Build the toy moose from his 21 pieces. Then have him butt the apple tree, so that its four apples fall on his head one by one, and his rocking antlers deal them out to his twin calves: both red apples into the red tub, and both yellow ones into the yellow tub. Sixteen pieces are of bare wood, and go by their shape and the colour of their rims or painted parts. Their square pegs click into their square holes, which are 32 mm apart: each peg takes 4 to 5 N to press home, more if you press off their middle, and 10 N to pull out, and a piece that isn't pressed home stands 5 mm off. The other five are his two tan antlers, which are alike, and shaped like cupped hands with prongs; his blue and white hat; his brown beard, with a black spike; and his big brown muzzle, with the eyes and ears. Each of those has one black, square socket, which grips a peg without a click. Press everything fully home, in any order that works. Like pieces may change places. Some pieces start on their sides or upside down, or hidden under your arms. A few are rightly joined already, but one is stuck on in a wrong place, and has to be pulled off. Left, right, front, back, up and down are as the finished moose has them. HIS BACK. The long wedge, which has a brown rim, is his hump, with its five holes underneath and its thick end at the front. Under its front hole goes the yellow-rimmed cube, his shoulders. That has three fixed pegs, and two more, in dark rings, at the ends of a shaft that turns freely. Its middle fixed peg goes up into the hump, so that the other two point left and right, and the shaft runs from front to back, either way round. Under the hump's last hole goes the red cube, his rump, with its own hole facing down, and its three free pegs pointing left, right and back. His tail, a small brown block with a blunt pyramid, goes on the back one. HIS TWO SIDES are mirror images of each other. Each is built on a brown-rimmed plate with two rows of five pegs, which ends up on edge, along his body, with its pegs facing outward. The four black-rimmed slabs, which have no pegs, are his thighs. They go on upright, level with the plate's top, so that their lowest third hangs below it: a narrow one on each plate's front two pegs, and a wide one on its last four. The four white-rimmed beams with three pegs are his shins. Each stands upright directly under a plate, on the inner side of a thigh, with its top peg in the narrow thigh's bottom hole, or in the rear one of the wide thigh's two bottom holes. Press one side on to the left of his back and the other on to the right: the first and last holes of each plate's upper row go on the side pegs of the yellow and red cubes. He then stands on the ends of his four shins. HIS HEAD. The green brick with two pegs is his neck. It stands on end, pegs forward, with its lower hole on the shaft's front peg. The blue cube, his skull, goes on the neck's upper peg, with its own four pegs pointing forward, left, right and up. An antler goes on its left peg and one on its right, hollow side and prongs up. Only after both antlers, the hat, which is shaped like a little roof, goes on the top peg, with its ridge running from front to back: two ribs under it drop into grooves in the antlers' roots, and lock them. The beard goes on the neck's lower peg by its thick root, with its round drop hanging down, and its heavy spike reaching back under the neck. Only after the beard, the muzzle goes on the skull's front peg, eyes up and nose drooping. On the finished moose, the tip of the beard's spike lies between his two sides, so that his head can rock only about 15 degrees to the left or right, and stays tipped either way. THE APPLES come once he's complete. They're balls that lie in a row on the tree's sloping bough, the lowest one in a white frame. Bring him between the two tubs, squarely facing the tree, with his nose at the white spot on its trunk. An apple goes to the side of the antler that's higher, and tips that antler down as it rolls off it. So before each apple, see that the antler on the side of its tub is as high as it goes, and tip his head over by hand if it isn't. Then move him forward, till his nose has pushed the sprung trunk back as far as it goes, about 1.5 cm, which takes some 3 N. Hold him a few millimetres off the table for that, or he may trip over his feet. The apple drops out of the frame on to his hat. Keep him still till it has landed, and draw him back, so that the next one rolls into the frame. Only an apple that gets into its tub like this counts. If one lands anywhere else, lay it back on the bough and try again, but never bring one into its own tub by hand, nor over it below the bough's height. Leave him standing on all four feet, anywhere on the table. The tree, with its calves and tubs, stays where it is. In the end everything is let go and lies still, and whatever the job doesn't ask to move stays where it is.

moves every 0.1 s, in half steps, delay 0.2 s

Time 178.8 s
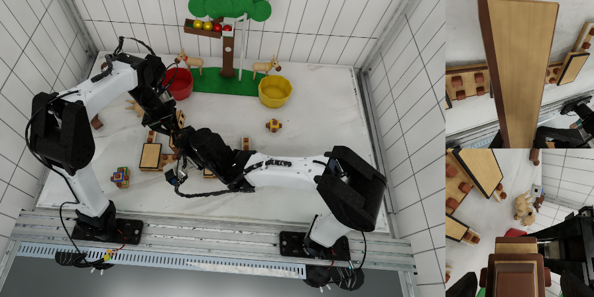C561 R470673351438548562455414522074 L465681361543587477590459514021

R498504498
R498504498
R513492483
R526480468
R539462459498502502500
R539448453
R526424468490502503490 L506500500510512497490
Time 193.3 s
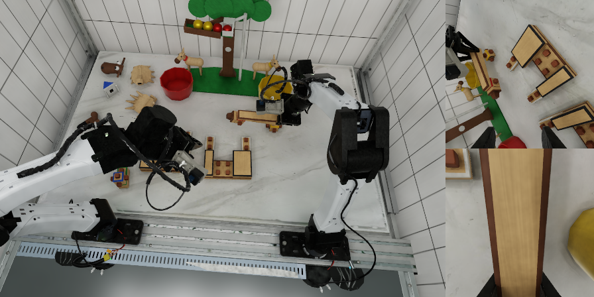C561 R549695386475595520504480598031 L483665338559573535446567449043

R510508505504506494490
R510508505504506494490
R510508505504506494490
R512508505504506494490
R512508505502506494490
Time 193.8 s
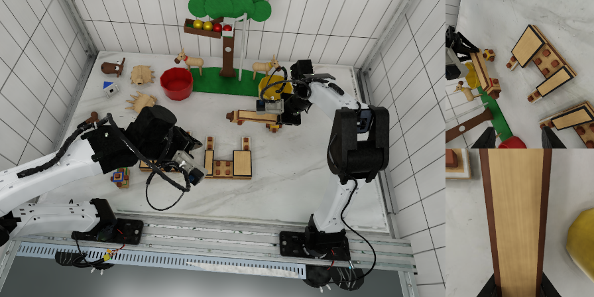C561 R549695386475595521504480598031 L483665338559573535446567449043

R512508503502506494490
R512508503502506494490
R510508503502506494490
R510508503502506494490
R510508503502506494490
R512508503502506494490
R512508503502506494490
R510508503502504494490
R508508503502504494490
R508508503502504496490
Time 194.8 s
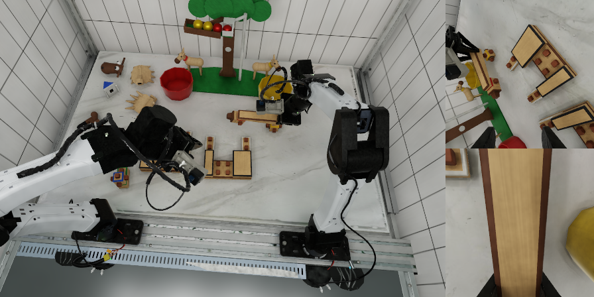C561 R549695387476595521504480598031 L483665338559573535446567449043

R508506503502504496490
R508506503502504496490
R506506502502504496490
R508508503502504496490
R508506503502504496490
R508506503502504496490
R508506503502504496490
R508506503502504496490
R508506503502504496490
R506506502
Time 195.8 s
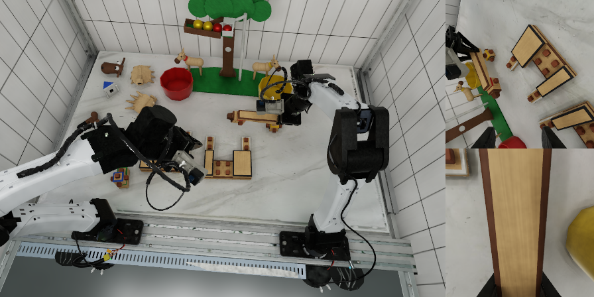C561 R549695387477595521504479598031 L483665338559573535446567449043

R504504502
hold
hold
hold
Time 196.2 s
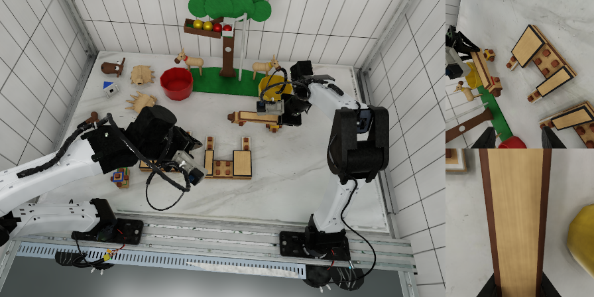C561 R550696387478595522505479598031 L483665338559573535446567449043

hold
hold
hold
hold
hold
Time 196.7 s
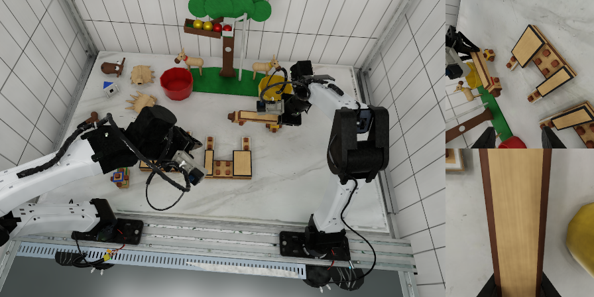C561 R550696387478595522505479598031 L483665338559573535446567449043

hold
R500504500
R498506500
R498510500
R500510500
R500512502498500500490
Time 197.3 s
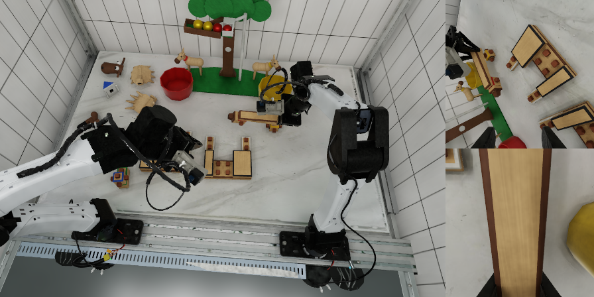C561 R550696387479595522506479597031 L483665338559573535446567449043

R500512502
R500514502496500500490
R500512502
R500510500496500500490
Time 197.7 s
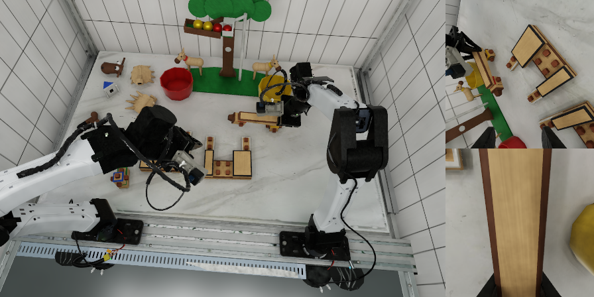C561 R550698387479595521506480598031 L483665338559573535446567449043

R500510498
R496508498
R490508499
R486508499496500500490
R486508501
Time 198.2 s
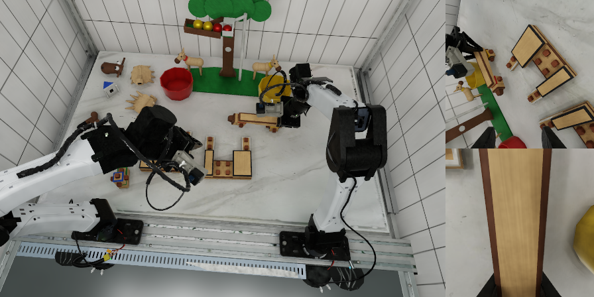C561 R550699387479596521506480598031 L483665338559573535446567449043

R482508499
R478508500
R478508504
R478508508
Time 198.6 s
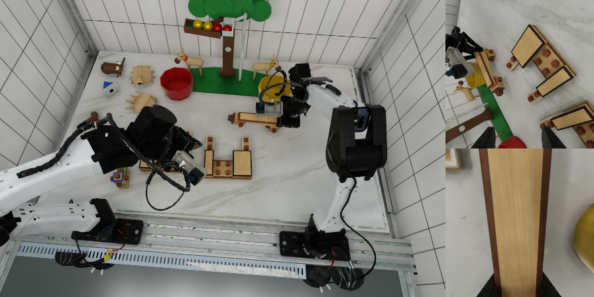C561 R550699387480596521508480598031 L483665338559573535446567449043

R479508512
R481508513
R481508513498496504490
R483508515
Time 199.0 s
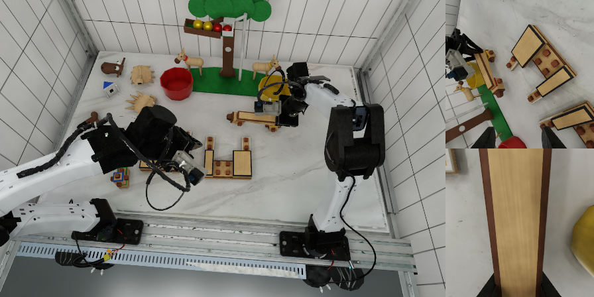C561 R549699388480596521508480598031 L483665338559573535446567449043

R483512511
R483516509496496502490
R486520501490498495490
R488522497483498489490
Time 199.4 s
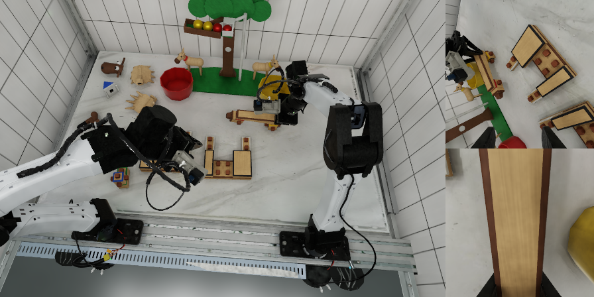C561 R549699389480596520508481598031 L483665338559573535446567449043

R490524495477498482490
R491524491474498478490
R495524486472498474490
R501520482470500472490
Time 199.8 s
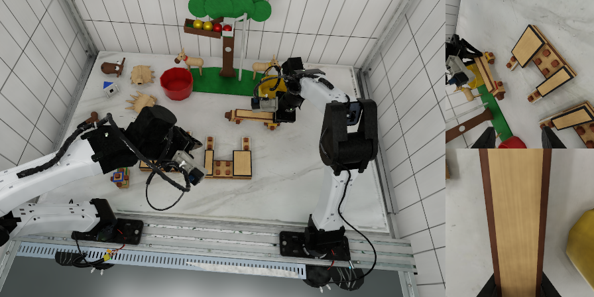C561 R547699391486598514506487599031 L483665338559573535446567449043

R501518484470498474490
R499516486472498478490
R499530482477498486490
R498546476479498491490
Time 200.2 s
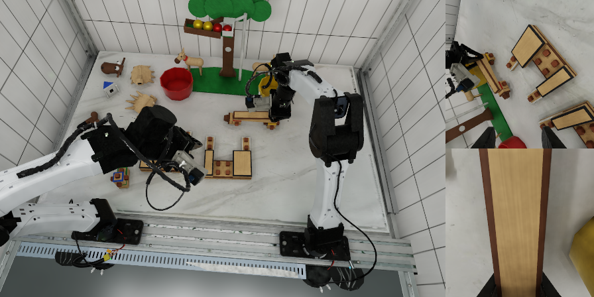C561 R546700392496600505505495600031 L483665338559573535446567449043

R500560468477498494490
R499574464473498494490
R497582460471496490490
R495588458471496484490
R500592446471498490490
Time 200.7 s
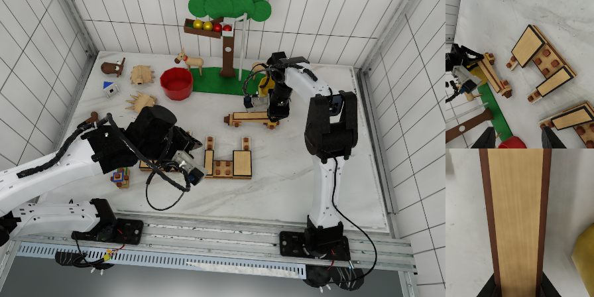C561 R546700392499600503505497600031 L483665338559573535446567449043

R505594433474498496490
R508596439468498504490
R508594451465498509490
R500500500500500500490
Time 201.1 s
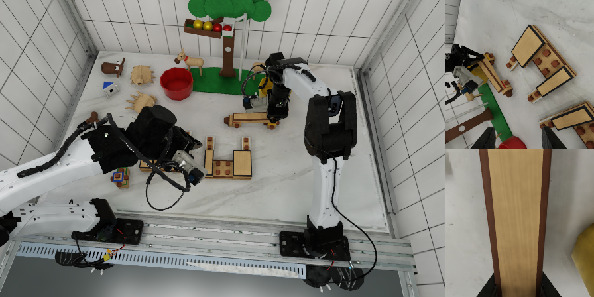C561 R546701391501600506505494600031 L483665338559573535446567449043

R500500500
R500502496
R504504498
R504504498
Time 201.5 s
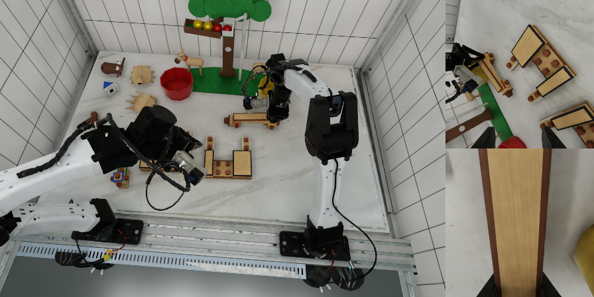C561 R546701391500600505506495600031 L483665338559573535446567449043

R504504498
R504502498
R500500500500500500490
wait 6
L497502508488494503500
L493504517474486506500
L493508521464480507500
L493516515458480507500
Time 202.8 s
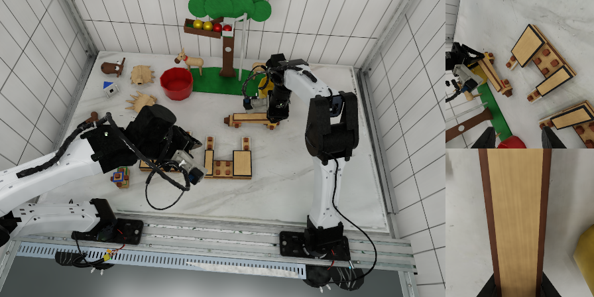C561 R546701391500600505506495600031 L483664339557574535447566446043

L488522507454480507500
L486522503452480507500
L488520503452478506500
L488520501452478506500
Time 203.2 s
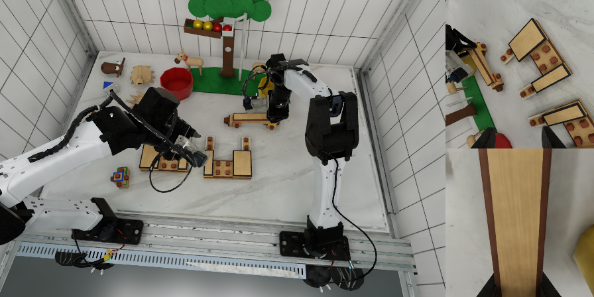C561 R546701391500600505506495600031 L482664344552581527453554430043

L488520501450478504500
L486518501450476504500
R500474500 L486516499450476504500
R500448500 L488516497450476504500
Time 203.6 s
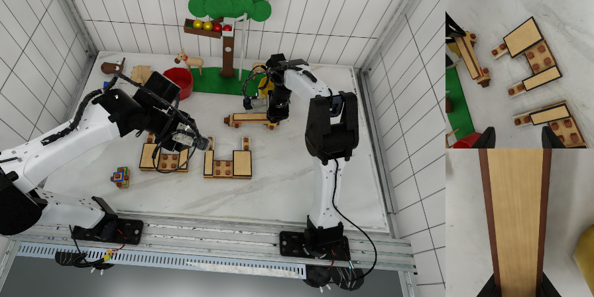C561 R546701391500600505506495600031 L480664348549586516464536414043

R485420493506494500490 L488514497448476504500
R473404486510488497490 L486514497448474504500
R438400452523472492490 L486514497448474504505
R409390430537460491490 L486512495448474504505
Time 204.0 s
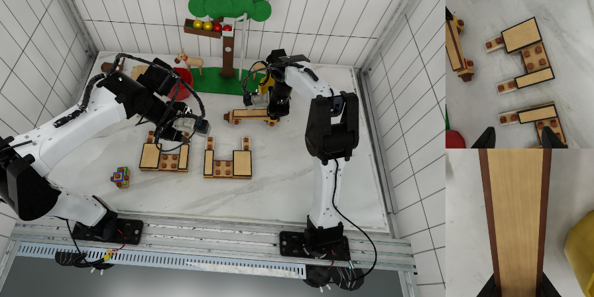C561 R545696392500600507505493600031 L479664351547588506474521406043

R391388408552448492490 L486510495448474502500
R389396410562444493490 L486510495448472502500
R388414426570444497490 L485508493448472502500
R383426438576444500490 L488506495448472500500
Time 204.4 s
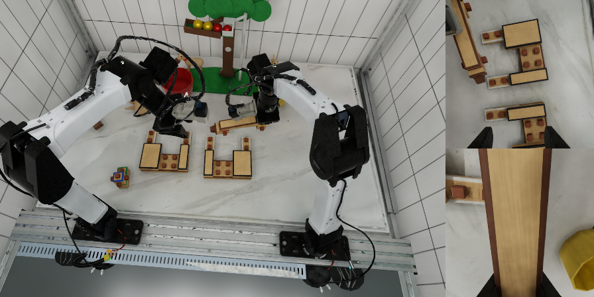C561 R529683375501597523479478595031 L477663354547588496488502401048

R369432457579446508490 L488506495448472500500
R357430470581448516490 L488506495448472500500
R360424484578458522490 L488504495448472500500
R369418488572466527490 L488502497448472498500
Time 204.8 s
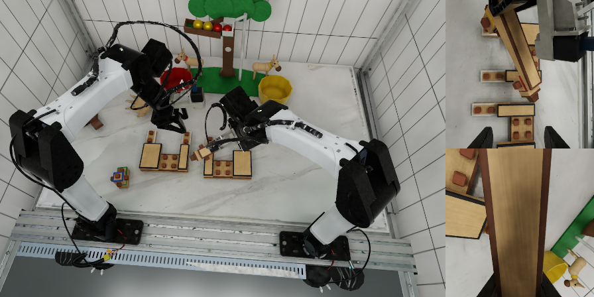C561 R509679359489587549450453572031 L475662357549586487502484401048

R397416495560476528490 L488502495442468498500
R424416500550484526490 L487502493436466499500
R457424509536494523490 L496512468436472503500
R475432514527500518490 L502520444440480504500
